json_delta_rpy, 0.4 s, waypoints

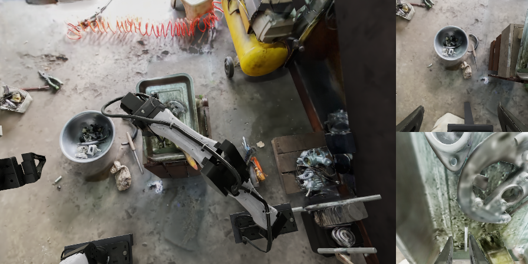R 398 28 395, 21 -1 -98, -5 -100 -1, 18. L 275 338 643, 48 1 -88, 0 -100 -1, 92. Camera 109 -66 1156, 31 -6 -95, -18 -98 0

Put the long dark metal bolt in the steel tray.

{"right": {"position": {"x": 11.5, "y": -95.2, "z": 92.6}, "rotation": {"roll": 4.0, "pitch": -0.9, "yaw": -0.8}, "grip": 0.26}, "left": {"position": {"x": 0.1, "y": -0.1, "z": 0.3}, "rotation": {"roll": 0.0, "pitch": -0.1, "yaw": 0.0}}}
